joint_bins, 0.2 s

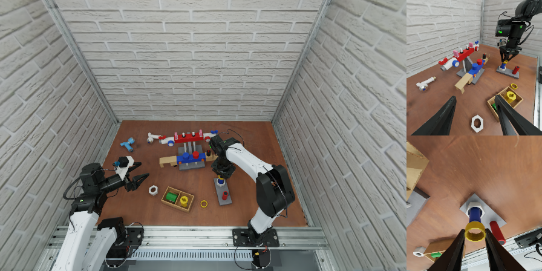R joints 29 95 73 -69 0 65, 256 -164 103, -1 1 -100, -59 -81 0, 32. L joints 8 34 30 -24 53 24, 218 198 227, 63 -72 -28, -75 -66 -1, 64. Camera -140 -73 889, 64 1 -77, 1 -100 0

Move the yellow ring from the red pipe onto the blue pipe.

128 128 127 128 128 128 0 128 128 128 128 128 128 184
